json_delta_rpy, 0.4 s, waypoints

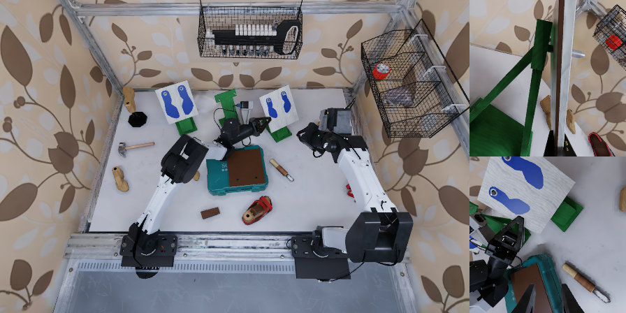R 352 -244 203, 59 35 -73, -25 -77 -58, 25. L 487 -138 120, 49 -87 3, -60 -32 73, 6. Camera -122 -27 947, 47 3 -88, 1 -100 -2

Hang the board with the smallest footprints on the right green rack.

{"right": {"position": {"x": -4.1, "y": 5.9, "z": -10.0}, "rotation": {"roll": 3.5, "pitch": 0.9, "yaw": 3.7}, "grip": 0.27}, "left": {"position": {"x": -0.1, "y": 4.0, "z": 0.0}, "rotation": {"roll": 0.2, "pitch": 0.9, "yaw": 0.0}, "grip": 0.48}}
